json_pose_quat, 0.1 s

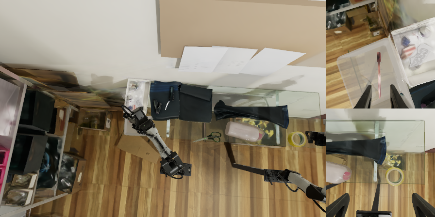R 268 -392 317, 47 2 -88, 2 -100 -1, 94. L 287 633 137, 15 45 -88, 95 -33 0, 27. Camera 124 442 1499, 19 2 -98, 7 -100 0
{"right": {"position": [0.268, -0.392, 0.317], "rotation": [0.008, -0.970, -0.007, -0.241], "gripper": 0.094}, "left": {"position": [0.287, 0.633, 0.137], "rotation": [0.144, -0.789, -0.562, -0.200], "gripper": 0.027}}

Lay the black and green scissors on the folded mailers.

{"left": {"position": [0.278, 0.587, 0.149], "rotation": [0.122, -0.857, -0.465, -0.187], "gripper": 0.028}}
